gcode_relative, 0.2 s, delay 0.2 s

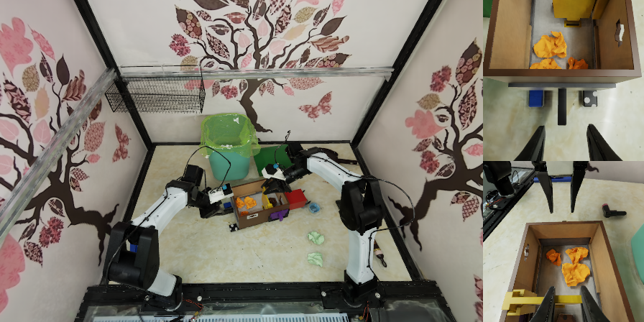R 347 -32 154, -22 83 -52, 97 25 -1, 26. L 293 150 112, 16 -55 -82, -97 -26 -1, 42. Camera -124 62 889, 64 0 -76, -2 -100 -1

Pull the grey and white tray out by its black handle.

T1 G91 G1 X0.6 Y0.7 Z-0.9 A-0.1 B-0.1 C0.3 S0.0
T2 G91 G1 X0.0 Y0.0 Z0.0 A0.0 B0.0 C0.0 S41.6
